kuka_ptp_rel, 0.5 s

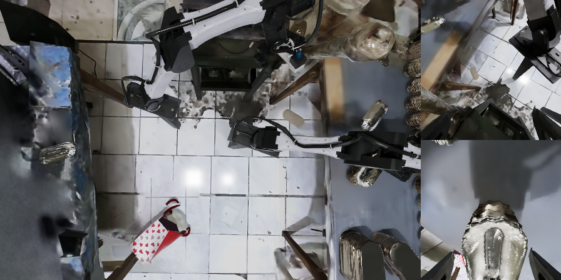R joints -81 136 128 -85 0 -63, 66 -677 90, 0 3 -100, -31 -95 -3, 85. L joints -49 120 125 -77 38 77, 222 -180 223, -30 -57 -77, -77 62 -16, 91. Camera -122 -42 860, 7 0 -100, 34 -94 3

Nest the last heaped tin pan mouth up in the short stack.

R: PTP_REL {A1 0.10, A2 -1.09, A3 6.83, A4 -5.22, A5 -0.05, A6 -0.39}
R: GRIP(91.5)
L: PTP_REL {A1 0.00, A2 0.00, A3 0.00, A4 0.00, A5 -0.06, A6 0.00}
L: GRIP(91.6)
